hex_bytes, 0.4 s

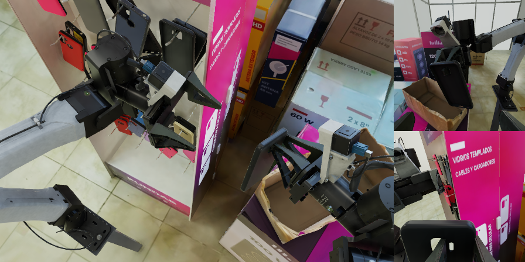R 148 472 205, -62 8 78, 78 22 59, 30. L 10 459 234, 87 1 -50, -50 2 -87, 91. Camera 809, 0 90 44, 100 0 0

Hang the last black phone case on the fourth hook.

87975D89095C8B36FFB707D98158F27D18087FD000
